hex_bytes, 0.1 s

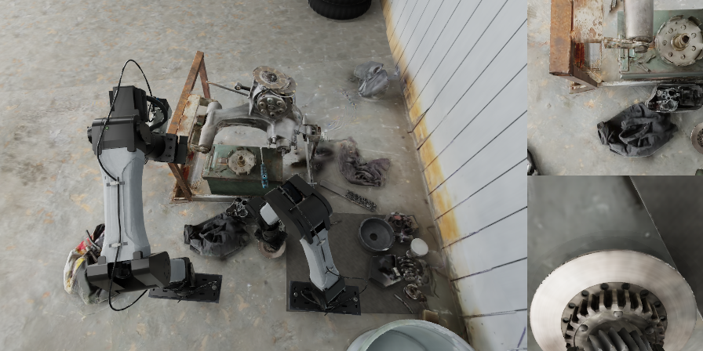R 50 1025 318, 8 100 -2, 83 -7 -55, 40. L -238 596 426, 5 88 48, 100 -1 -10, 92. Camera 1110, 2 86 51, 100 -2 0

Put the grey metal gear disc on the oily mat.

8248898067EB7F67FEBB5800800800800800800000
